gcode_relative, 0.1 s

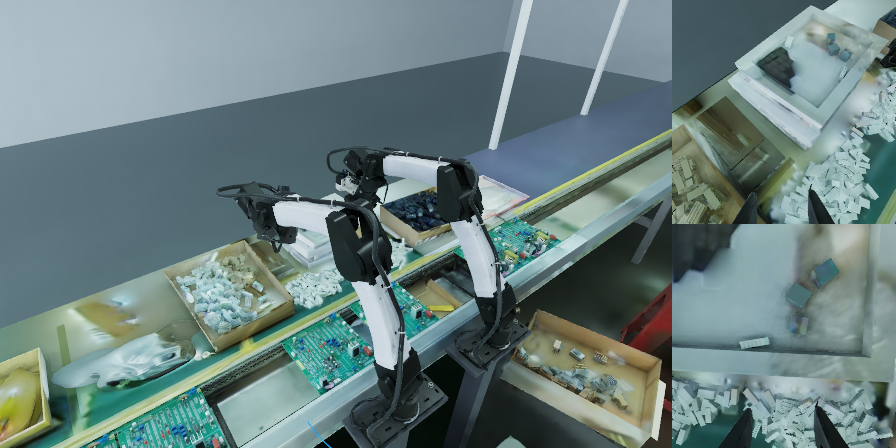R 514 -104 137, 39 5 -92, 12 -99 -1, 40. L 497 151 187, 53 -52 -67, -70 -71 0, 32. Camera -310 550 824, 67 -48 -56, -58 -82 0

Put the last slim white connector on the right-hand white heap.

T1 G91 G1 X8.9 Y6.6 Z-3.0 A-0.1 B0.1 C0.3 S40.2
T2 G91 G1 X0.0 Y0.0 Z0.0 A0.0 B0.0 C0.0 S31.6
